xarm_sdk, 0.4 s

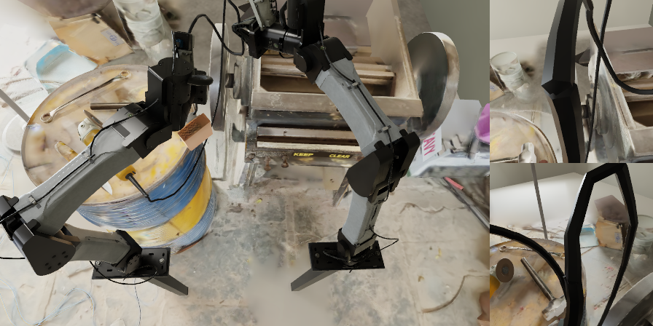R 457 -5 427, 58 78 -22, 80 -60 -2, 5. L 358 104 397, 96 -11 -26, -14 -99 -8, 5. Camera -157 6 880, 48 -3 -88, -4 -100 2
right.set_servo_cartesian([457.3, -5.2, 426.8, -175.1, -77.5, 48.2])
right.set_gripper_position(45)
left.set_servo_cartesian([358.1, 104.1, 396.6, -163.4, -74.6, -23.9])
left.set_gripper_position(42)

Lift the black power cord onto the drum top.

right.set_servo_cartesian([463.2, 16.5, 408.1, -176.1, -76.3, 48.5])
right.set_gripper_position(0)
left.set_servo_cartesian([372.2, 177.6, 434.1, -172.0, -81.1, -12.9])
left.set_gripper_position(0)
